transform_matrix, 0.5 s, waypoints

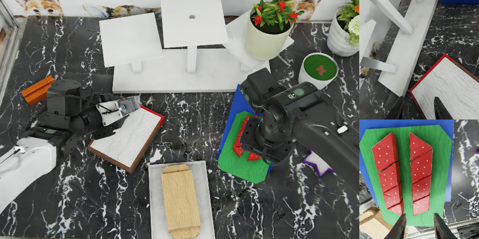R 257 -161 124, 6 3 -100, -41 -91 -5, 38. L 372 163 108, 61 -52 -59, -79 -34 -51, 39. Camera -17 6 836, 44 1 -90, 2 -100 -1
right matrix: 0.910 -0.411 0.057 0.257 -0.414 -0.910 0.030 -0.161 0.040 -0.051 -0.998 0.124; gripper: 0.038
left matrix: -0.062 -0.790 0.610 0.372 -0.779 -0.343 -0.525 0.163 0.624 -0.507 -0.594 0.108; gripper: 0.039

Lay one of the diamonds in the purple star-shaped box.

right matrix: 0.907 -0.421 -0.001 0.256 -0.421 -0.907 -0.004 -0.161 0.001 0.004 -1.000 0.105
left matrix: -0.062 -0.790 0.610 0.372 -0.779 -0.344 -0.525 0.163 0.624 -0.507 -0.594 0.109; gripper: 0.040
